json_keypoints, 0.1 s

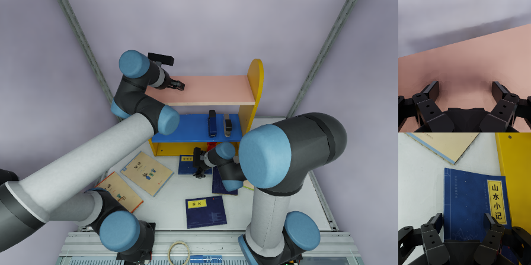R 334 58 42, 19 47 -86, 98 -4 19, 62. L 519 153 432, 65 -23 -73, -34 -94 0, 78. Camera -133 32 898, 64 1 -77, 0 -100 -1
{"right": {"points": [311.4, 1.9, 145.4, 293.7, 59.7, 33.9, 374.4, 56.1, 49.6]}, "left": {"points": [441.2, 180.5, 519.5, 502.5, 106.4, 432.5, 535.4, 198.9, 432.3]}}

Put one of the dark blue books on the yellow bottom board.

{"right": {"points": [290.2, 3.8, 151.3, 293.6, 60.4, 37.9, 369.2, 60.7, 70.0]}, "left": {"points": [441.1, 179.5, 511.2, 500.4, 106.2, 422.3, 533.8, 198.6, 422.5]}}
